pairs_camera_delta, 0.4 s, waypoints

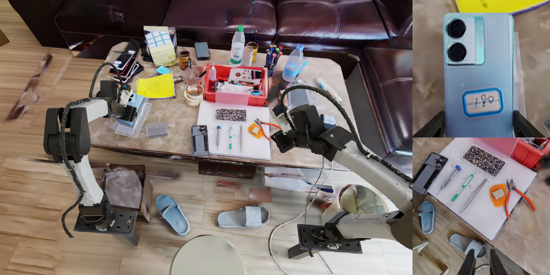R 244 -4 876, -33 -6 94, 86 -42 28, 17. L -350 -110 1112, 10 1 100, 96 26 -10, 72. Camera 944, 1 -53 -85

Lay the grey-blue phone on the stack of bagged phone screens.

R: position x=+0 y=+1 z=+0 rotation rx=+0.1 ry=-0.6 rz=-0.1 grip=-1 | L: position x=+0 y=+10 z=+7 rotation rx=-0.7 ry=-0.2 rz=+0.3 grip=-11
